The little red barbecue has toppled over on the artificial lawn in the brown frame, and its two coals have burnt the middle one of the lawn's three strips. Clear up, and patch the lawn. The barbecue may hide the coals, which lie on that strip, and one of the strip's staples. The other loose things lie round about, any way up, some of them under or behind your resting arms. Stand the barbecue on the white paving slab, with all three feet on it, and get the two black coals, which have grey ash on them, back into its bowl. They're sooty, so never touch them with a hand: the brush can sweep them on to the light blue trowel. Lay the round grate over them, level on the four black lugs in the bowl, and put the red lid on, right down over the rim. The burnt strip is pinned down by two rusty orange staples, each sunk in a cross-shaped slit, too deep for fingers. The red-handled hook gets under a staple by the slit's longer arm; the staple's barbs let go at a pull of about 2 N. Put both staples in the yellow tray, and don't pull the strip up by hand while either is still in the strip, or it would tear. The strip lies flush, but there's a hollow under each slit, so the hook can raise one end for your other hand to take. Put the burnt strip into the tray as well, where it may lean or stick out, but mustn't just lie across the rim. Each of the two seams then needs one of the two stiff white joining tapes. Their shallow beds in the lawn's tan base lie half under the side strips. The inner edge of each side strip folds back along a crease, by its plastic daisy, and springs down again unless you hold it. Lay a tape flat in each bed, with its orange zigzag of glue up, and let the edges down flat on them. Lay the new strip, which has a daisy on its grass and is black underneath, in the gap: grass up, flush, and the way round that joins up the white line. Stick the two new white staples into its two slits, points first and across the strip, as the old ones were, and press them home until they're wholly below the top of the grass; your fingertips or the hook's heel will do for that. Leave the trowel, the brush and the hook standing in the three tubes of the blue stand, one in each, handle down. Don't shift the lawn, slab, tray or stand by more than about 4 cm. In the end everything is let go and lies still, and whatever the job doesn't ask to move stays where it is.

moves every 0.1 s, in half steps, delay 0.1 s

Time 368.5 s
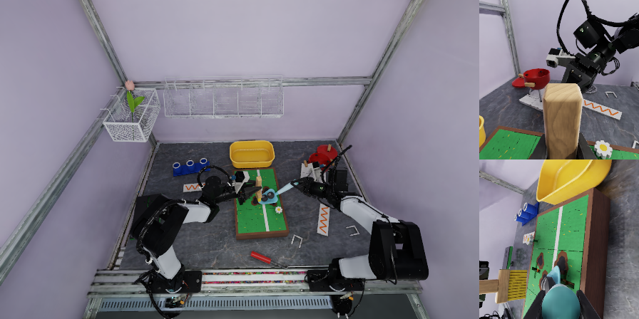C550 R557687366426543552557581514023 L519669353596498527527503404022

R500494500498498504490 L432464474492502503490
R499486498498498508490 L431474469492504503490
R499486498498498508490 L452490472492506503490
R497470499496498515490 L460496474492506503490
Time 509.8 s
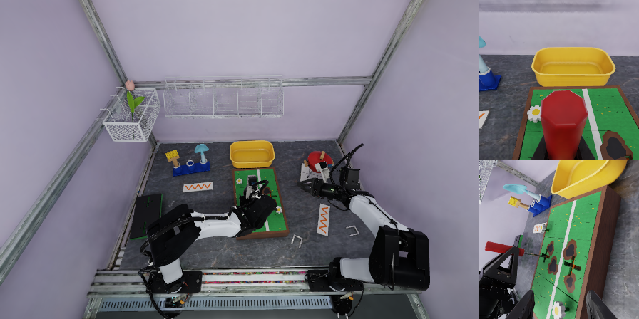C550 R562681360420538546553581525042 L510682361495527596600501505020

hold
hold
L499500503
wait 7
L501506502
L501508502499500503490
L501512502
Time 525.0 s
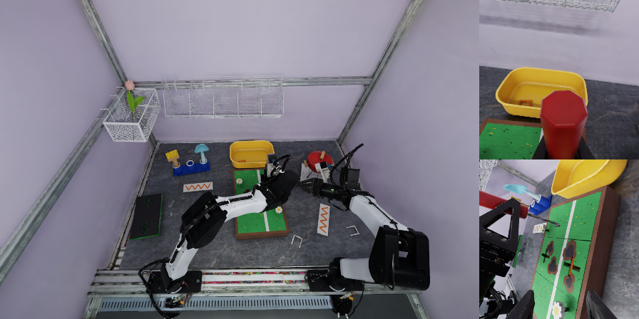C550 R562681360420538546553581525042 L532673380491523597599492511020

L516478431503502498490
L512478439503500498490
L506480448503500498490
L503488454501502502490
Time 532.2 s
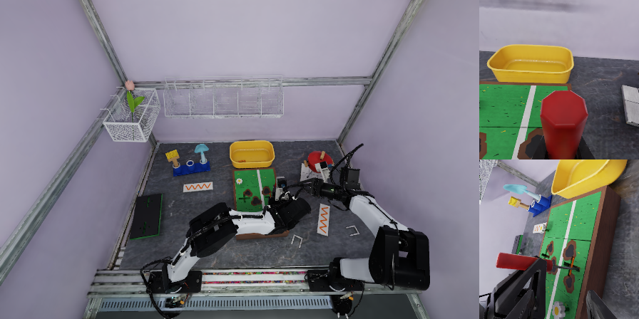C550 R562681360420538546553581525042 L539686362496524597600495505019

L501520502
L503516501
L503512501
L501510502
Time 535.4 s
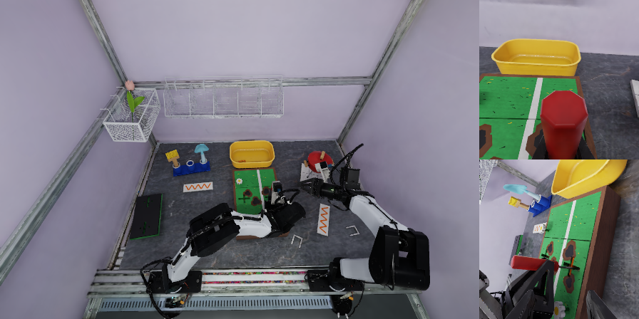C550 R562681360420538546553581525042 L536691362495524597600496506019

L491438501497502507490
L490430500497500507490
L487426499497500509490
L484426498498500511490
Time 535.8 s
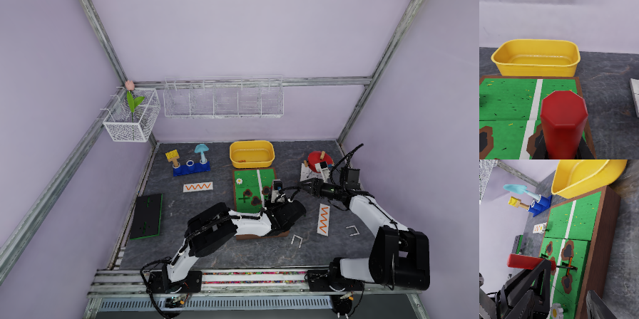C550 R562681360420538546553581525042 L536689362495525597600498505019

L484424498497500514490
L483424500496498519490
L486418500495498525490
L486408500496500527490
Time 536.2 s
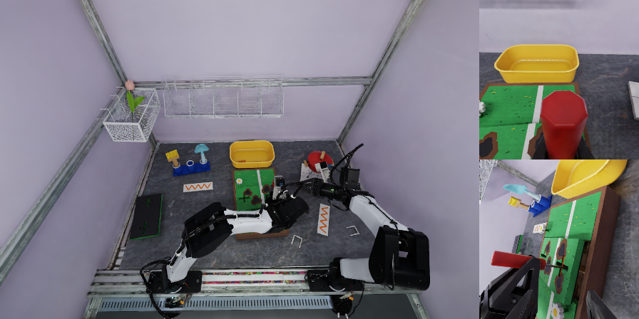C550 R562681360420538546553581525042 L536684362495527596600502505019

L493388507499502520490
L502372513502504513490
L497370538505502504490
L492376559508502497490
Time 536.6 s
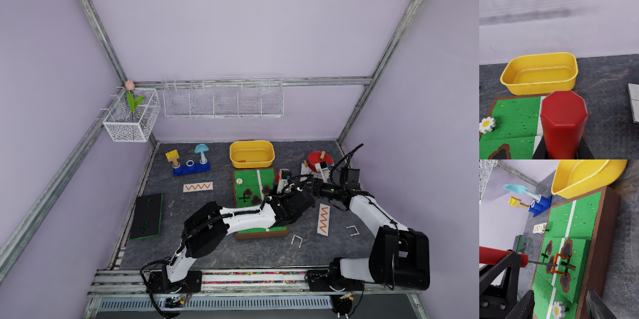C550 R562681360420538546553581525042 L539673363494528596599510503019

L471410578504498499490
L460436590
L465448580502498499490
L471460578502500499490
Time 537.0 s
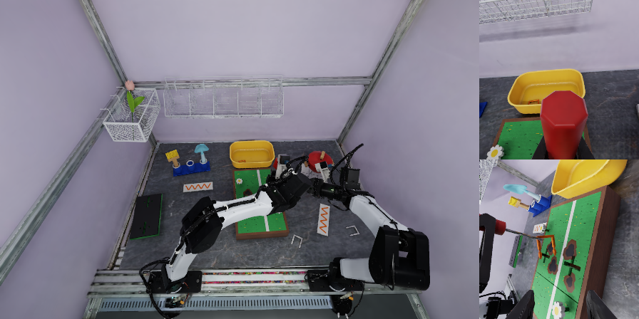C550 R562681360420538546553581525042 L534665374490526596599512507019

L476462579502502499490
L482472573501502497490
L477482581500500500490
L475488585498500501490
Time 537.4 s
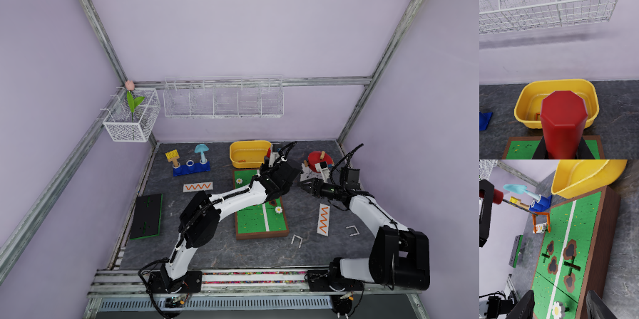C550 R562681360420538546553581525042 L528662385487526596599513510019

L480486577
L476484582498500501490
L474484583498500501490
L480484577
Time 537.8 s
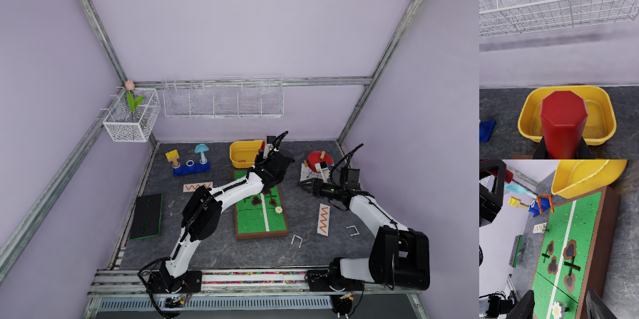C550 R562681360420538546553581525042 L523663397483527595598515514019

L470492576496500505490
L469496579495500506490
L473494574495500506490
L471486575499500503490
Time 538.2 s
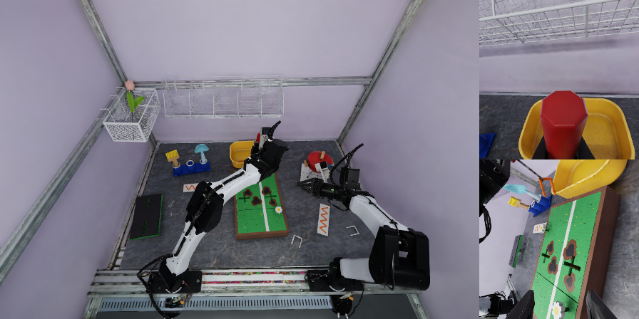C550 R562681360420538546553581525042 L519663409479527594597516517019

L471476578503500498490
L475468577508500494490
L475474580514498488490
L476482579517498486490
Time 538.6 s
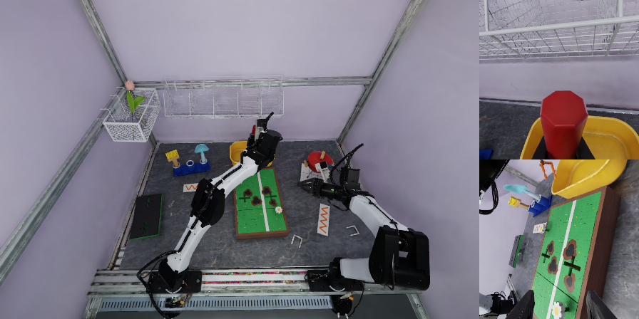C550 R562681360420538546553581525042 L514662421476525594597514521019

L486516561514500488490
L492542542510502493490
L497554521505504497490
L502554513502506499490
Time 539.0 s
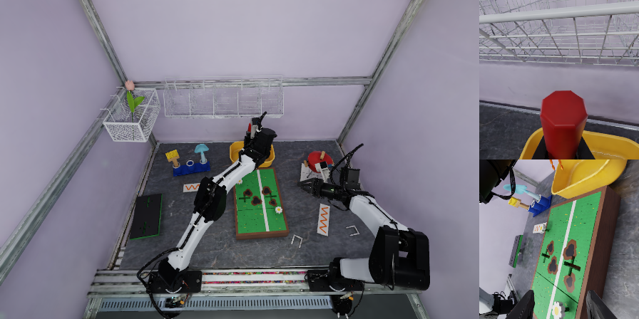C550 R562681360420538546553581525042 L511668428473522594596511525019

L502542511502506499490
L503520512505506497490
L503516512503506498490
L503514512502504496490
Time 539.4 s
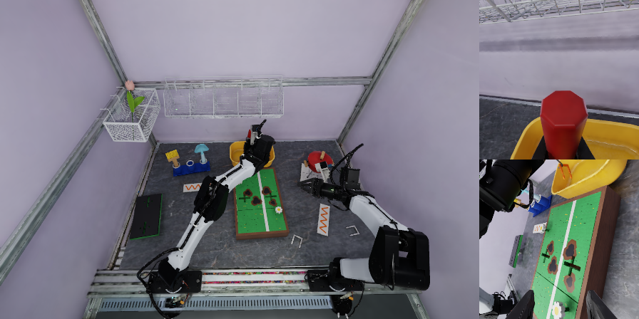C550 R562681360420538546553581525042 L511677428473523593596513525019

L502518511501504497490
L500522510
L500520510500504500490
L500514510
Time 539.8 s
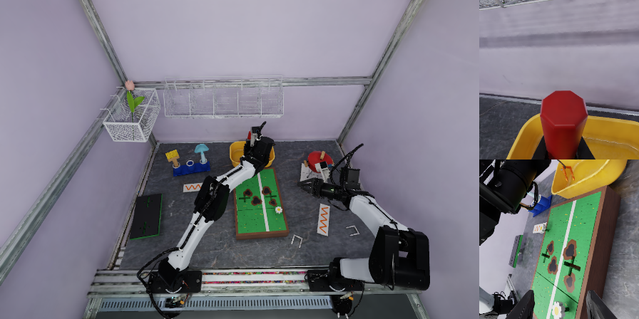C550 R562681360420538546553581525042 L511680428473524593596514524019

L501512509499504498490
L501512509
L498514508
L498512508
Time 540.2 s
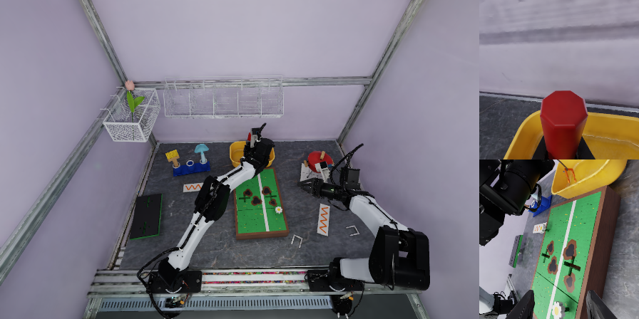C550 R562681360420538546553581525042 L511682428473524593596514524019

L501510509
L502500511
L501496512
L501496512
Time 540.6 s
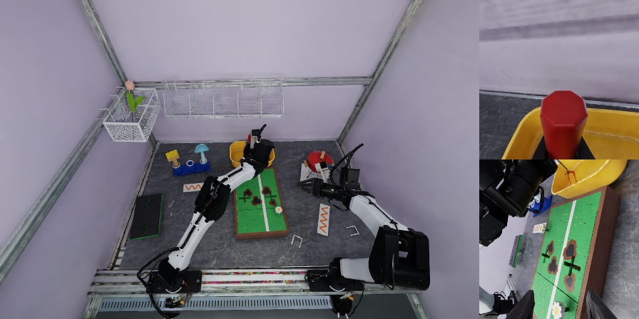C550 R562681360420538546553581525042 L510684428473525593596515524019

L501496512
L502496511
L502496511
L502496511
L502496511
L502496511
L500494510
L498492508
L497492507
L496492505
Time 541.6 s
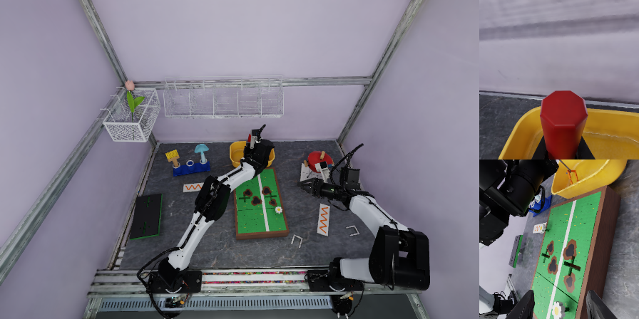C550 R562681360420538546553581525042 L511684428474525593596514523019

L498492504
L498492504
L498494504
L498492504
L498494504
L498492504
L498492504
L498492504
L498492504
L496498505504502495490
L496502505506502491490
L496508505507502486490
L497514502508502483490
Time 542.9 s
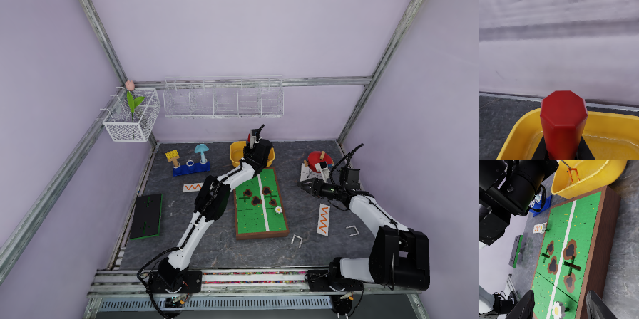C550 R562681360420538546553581525042 L511684429476524594597512522019

L493512500508502483490
L491512497508502483490
L485506496507500486490
L481494496509500484490
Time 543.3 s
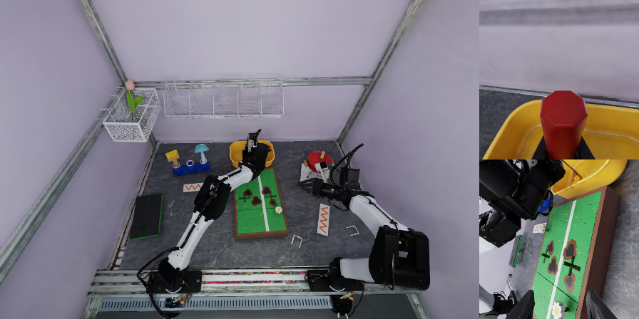C550 R562681360420538546553581525042 L509691429478525594597506522019

L477484494507500486490
L473482492507500488490
L473484489500500493490
L477488487
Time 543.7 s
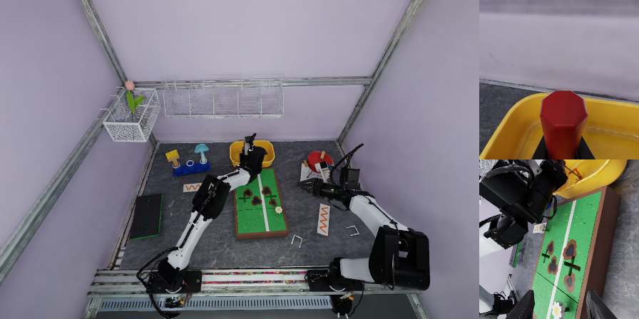C550 R562681360420538546553581525042 L506695429478524594597502522019

L489474491
L492472491
L494472492
L494472492
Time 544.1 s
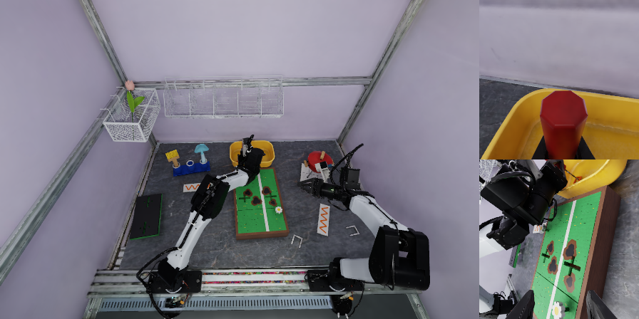C550 R562681360420538546553581525042 L504696428478524594597500523019

L493476490497500502490
L492482488493500504490
L491476487492500506490
L490468485488500508490
L488444486488500508490
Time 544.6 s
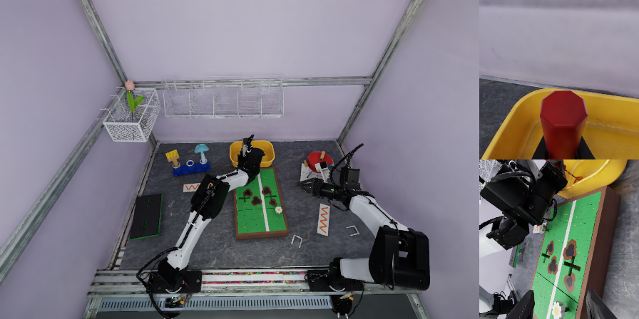C550 R562681360420538546553581525042 L504696428478525594597501523019

L489420488492500506490
L490390490499496498490
L491360494509494492490
L491366494514494488490
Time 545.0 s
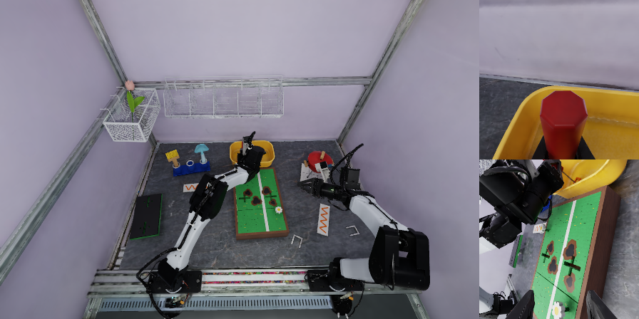C550 R562681360420538546553581525042 L504694427477530593597506522019

L507378471514494488490
L523398448509494489490
L525420447507496493490
L542430430507500493490
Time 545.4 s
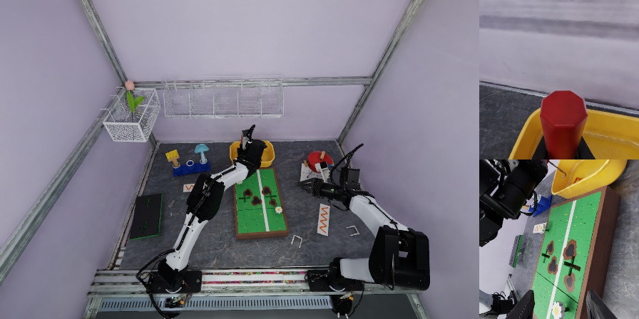C550 R562681360420538546553581525042 L504682426476527593597500525020

L545436421505500494490
L545440414505500494490
L543438410506500491490
L539438408506500491490
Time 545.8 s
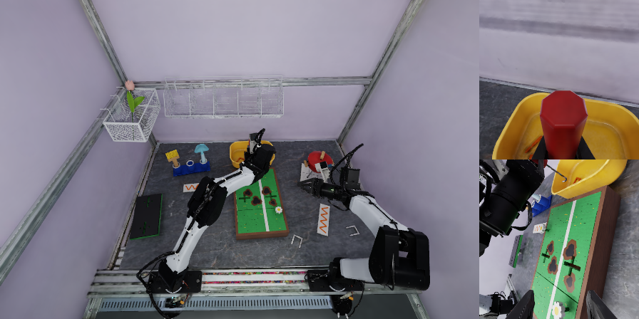C550 R562681360420538546553581525042 L514679416480526594598498522020

L534438407506500491490
R498500497 L529442408507500493490
R497500495496500501500 L527448404507500493490
R493500493494498502500 L524450404507500493490
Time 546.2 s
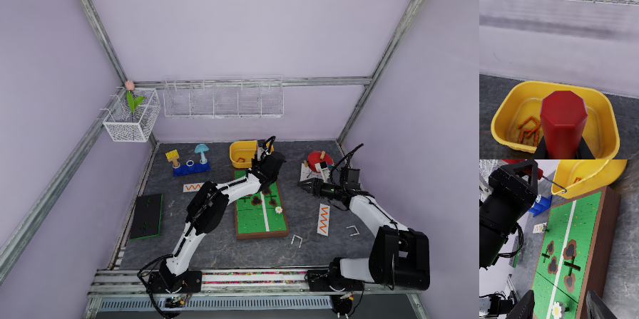C550 R562681360420538546553581525042 L522676403484526595598495518020

R490502485486498505513 L523452402507500493490
R485500481481496508513 L520452402507500493490
R480498477480494509507 L516454402507500493490
R476496475476492511509 L511460403507502493490
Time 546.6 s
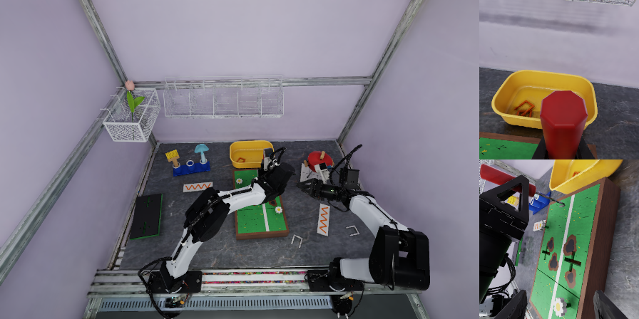C550 R561682358419539544552583520055 L529675389488525596599493514020

R475492474475492512509 L508464401507502493490
R477492477478494510505 L502466417507502493490
R476494475476494511500 L499466421507502493490
R477494477479494512500 L497466427507502493490
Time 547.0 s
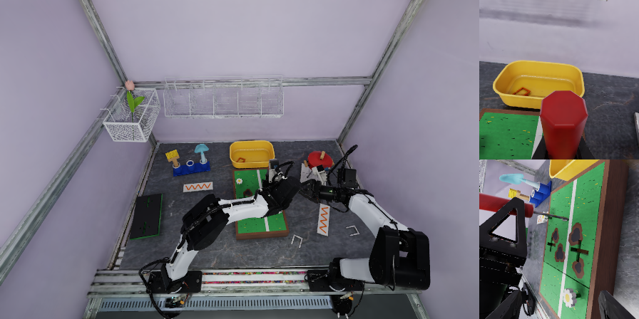C550 R559683355417541538548587512063 L533676376493524597599493509020

R480492482482494510500 L493466440507500496490
R483490485485494510500 L495472446507500496490
R485490488487494509500 L493476454505500497490
R485490488488494508500 L489480459504500499490
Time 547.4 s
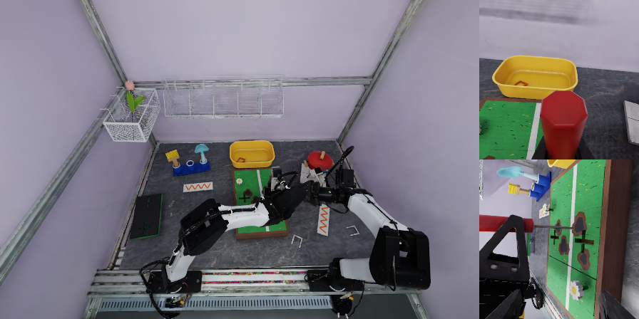C550 R557683352415541534546589506063 L535677367496524597600493506020

R487492492490496507500 L488474467
R488492493492496506500 L489474476503498498490
R491492497493496507500 L488474482503498498490
R491492497495496506500 L487478485503496501490
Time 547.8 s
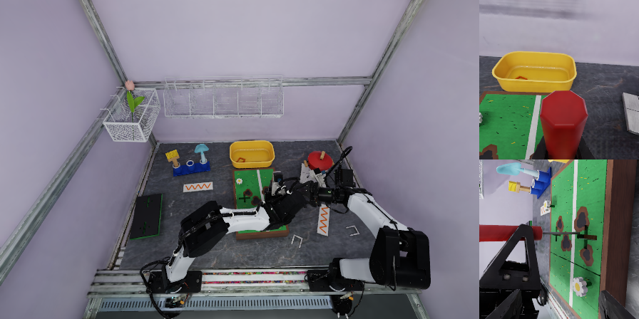C550 R556683351415541532545589504063 L536680364497524597600494504020

R491492497495496506500 L489484483
R492492498496496505500 L489486483
R492492498496496505500 L490490485502498503490
R492492498496496505500 L488494486
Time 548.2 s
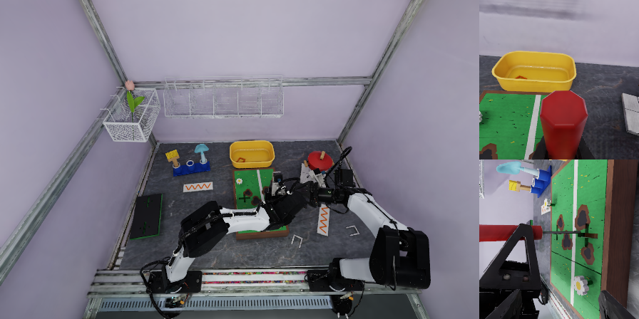C550 R556683351414541531544590503063 L536679364497524597600493505020

R493492500496496505500 L489494488502498506490
R493492500496496505500 L489494488502498506490
R493492500 L489492488
R493492500 L489492488
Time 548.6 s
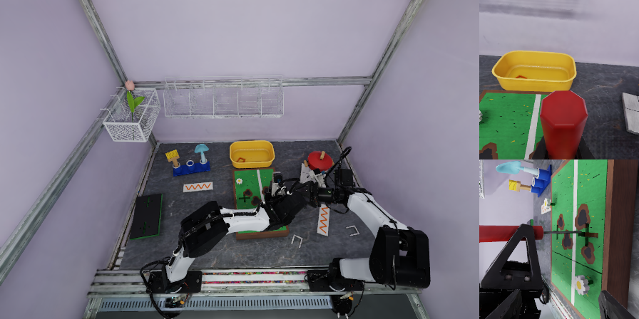C550 R556683351414541531544590502063 L536680364497524597600493505020

R493492500 L489492488
R493492500 L489492488
R493492500 L489492488
R493492500 L490490490
R493494500 L493488493
R494496499 L495486496
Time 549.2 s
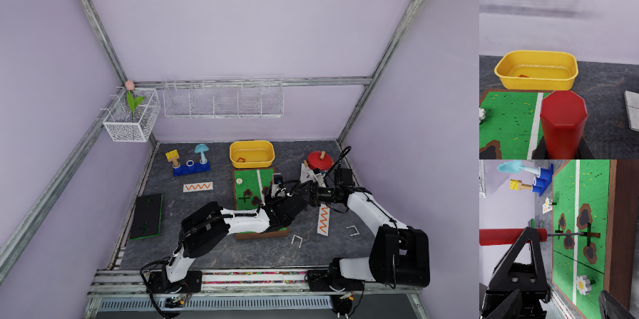C550 R555682351413540530543590502063 L535681363496524597600496505020

L493486497
L496486498
L496486498
L496486498
L496486498
L496486498
L496486498
L496486498
L498488497
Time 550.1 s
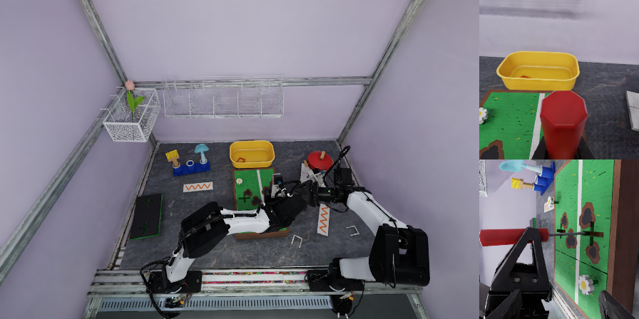C550 R555682351413540529542591502063 L535680363495523597600496506020

L499492498
hold
hold
hold
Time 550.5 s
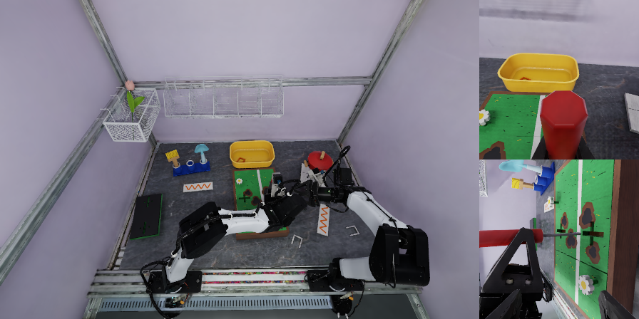C550 R555682351413540529542591502063 L534679362496523597600496506020

L500510500
L500516500
L498524501
L500526500
L501526502
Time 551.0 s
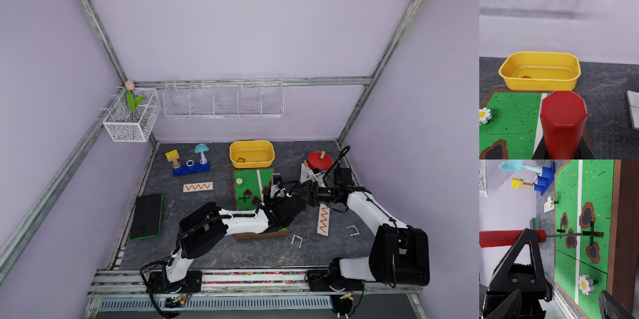C550 R555682351413540529542591502063 L534680362495524597600497506020

L504526502
L505528504
L507532503
L507540503
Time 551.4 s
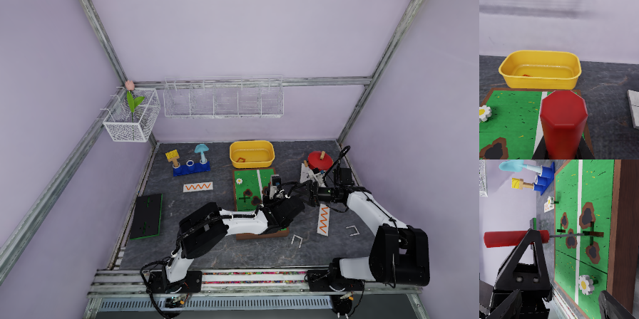C550 R555682351413540529542591502063 L533681362496523597600496506020

L505546504
L507546503
L508550504
L508552504
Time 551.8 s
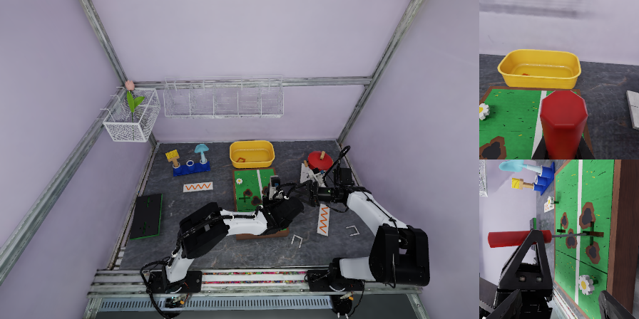C550 R555682351413540529542591502063 L533682362496522597600494505020

L505554504
L505556504
L505554504
L505548504
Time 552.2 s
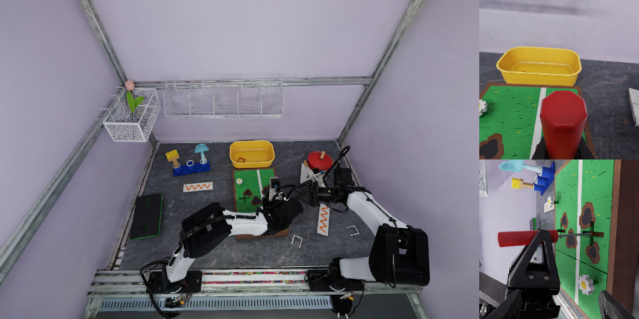C550 R555682351413540529542591502063 L533685362496522597600494506020

L505542504
L504536502
L505536504
L505536504
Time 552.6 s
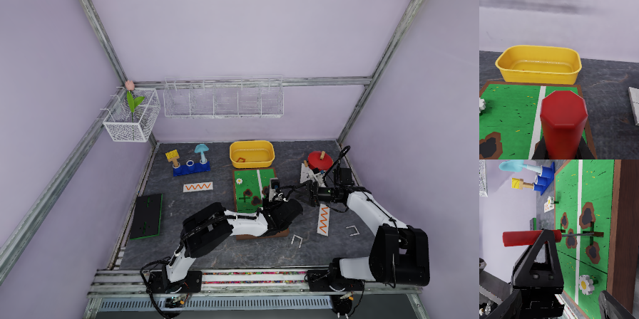C550 R555682351413540529542591502063 L533686362496522597600494506020

L504536502
L504536502
L504536502
L504536502
L504536502
L504532502
L503520501
L501506502
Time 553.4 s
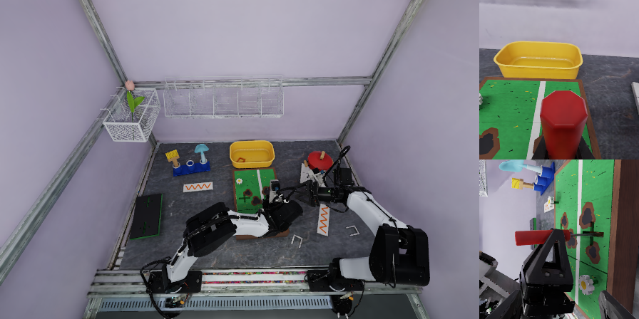C550 R555682351413540529542591502063 L534690362495523597600496506020

hold
hold
hold
L496500501
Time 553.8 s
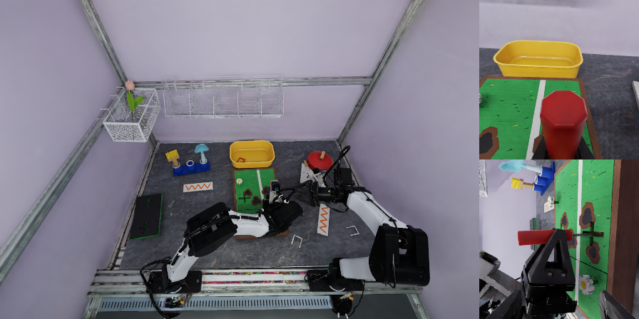C550 R555682351413540529542591502063 L534691362495523597600496506020

L491500501
L486500500
L484492501
L481492501
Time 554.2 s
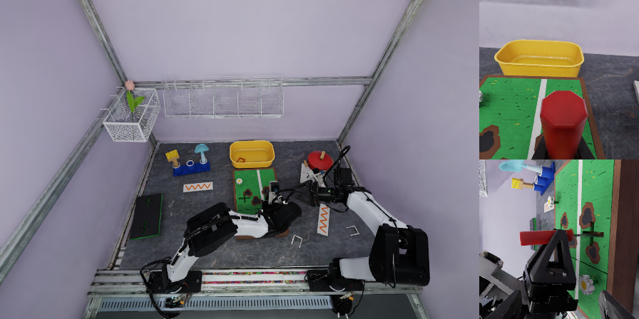C550 R555682351413540529542591502063 L533691362495522597600495506020

L478494500
L476494500
L473494499
L474494501
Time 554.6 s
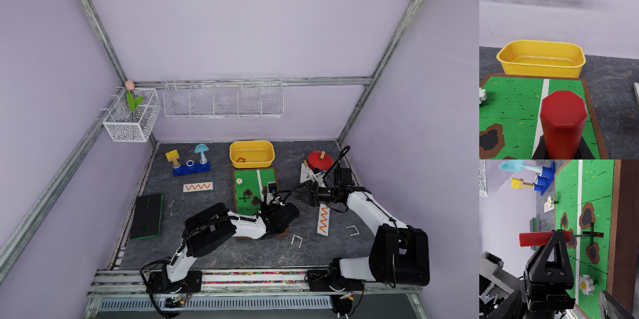C550 R555682351413540529542591502063 L531691361496522598600493506020

L475496502496502505490
L481500503495502506490
L482504502491502508490
L487490506491502501490
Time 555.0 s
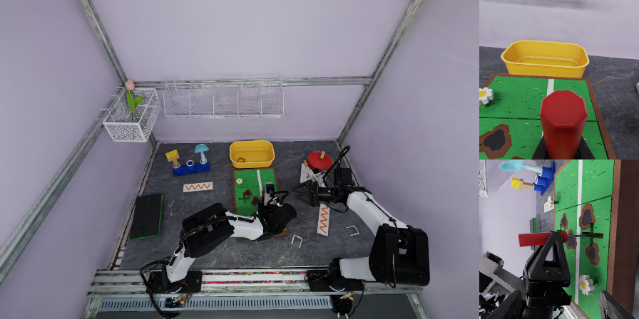C550 R555682351413540529542591502063 L529691361496521598600493506020

L490476507492504496490
L487468506494504487490
L485458506495502479490
L482452505498502472490
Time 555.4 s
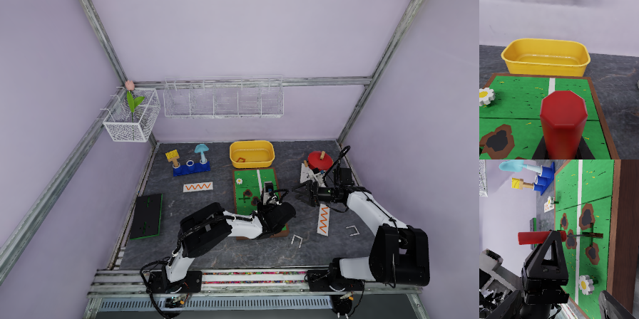C550 R555682351413540529542591502063 L528691361496524597600493505020

L481448503500502468490
L481450503500502468490
L478448503502500467490
L477448501502500467490
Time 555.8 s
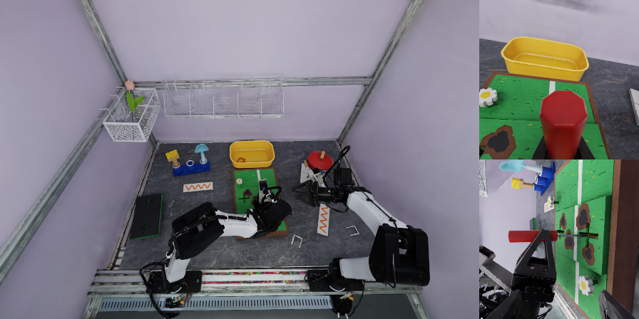C550 R555682351413540529542591502063 L526688361500525597598481505020

L475448502504500466490
L472450502503500469490
L471452503503500472490
L471456503503498476490
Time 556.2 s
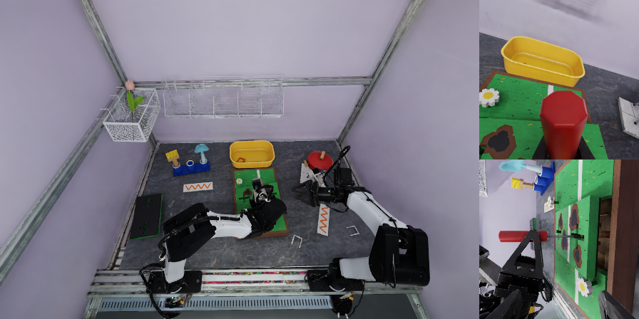C550 R555682351413540529542591502063 L523684361504524597595468504020

L472460505503498479490
L475468505502498484490
L477472506502498489490
L482476505502498492490
